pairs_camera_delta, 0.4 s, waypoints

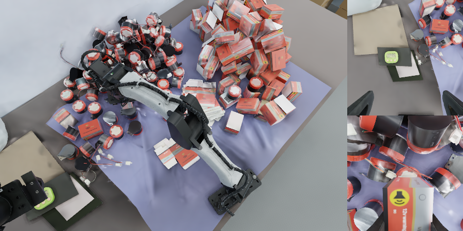R -194 -74 824, -10 8 99, 98 -19 11, 41. L -355 181 469, -26 4 97, 85 -47 24, 94. Camera 800, 0 -43 -90

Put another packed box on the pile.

R: position x=+8 y=-11 z=-35 rotation rx=+1.9 ry=-1.4 rz=+0.7 grip=-6 | L: position x=+0 y=+0 z=+0
